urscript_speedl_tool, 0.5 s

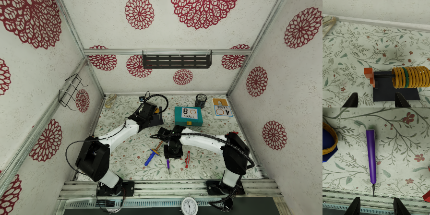R 59 793 275, -8 99 -13, 100 9 4, 41. L -113 687 532, -16 59 79, 98 1 19, 45. Camera 885, 0 77 64, 100 0 0

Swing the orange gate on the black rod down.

speedl(in_tool([0.019, -0.023, 0.076, -0.12, 0.59, -0.09]), a=5) # right
rq_move(156) # right
speedl(in_tool([-0.007, -0.012, 0.067, 0.05, 0.00, -0.04]), a=5) # left
rq_move(135) # left
